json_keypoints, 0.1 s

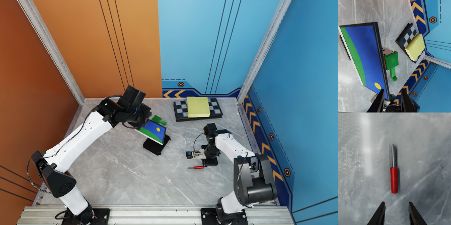R 237 -245 59, -3 16 -99, 100 5 -2, 32. L 352 28 296, 52 -36 -77, 61 -48 63, 24. Camera -126 -66 896, 64 0 -77, 0 -100 0
{"right": {"points": [240.9, -264.2, 177.1, 211.2, -246.6, 59.2, 263.1, -244.2, 58.0]}, "left": {"points": [289.0, 71.0, 388.5, 365.1, 17.7, 309.5, 338.4, 38.8, 281.8]}}

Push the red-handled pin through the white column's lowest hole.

{"right": {"points": [239.5, -264.2, 175.1, 212.6, -246.6, 56.5, 265.7, -242.2, 57.1]}, "left": {"points": [293.3, 70.9, 384.0, 367.4, 20.5, 301.2, 338.1, 40.7, 274.6]}}
